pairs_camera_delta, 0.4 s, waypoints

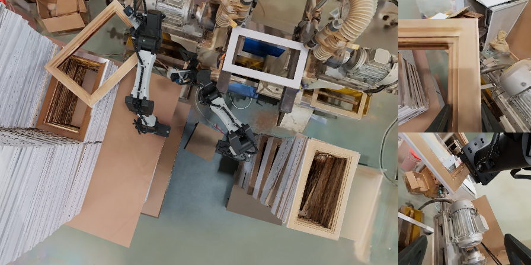R -98 -341 1041, -70 -71 8, 39 -47 -79, 94. L -292 -483 1016, -63 -56 53, 69 -72 6, 37. Camera 1349, 3 -2 -100

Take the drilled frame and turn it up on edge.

R: position x=-111 y=+30 z=+0 rotation rx=+28.6 ry=+1.3 rz=-14.3 | L: position x=-3 y=+0 z=-5 rotation rx=+0.3 ry=-1.0 rz=-0.5 grip=-37
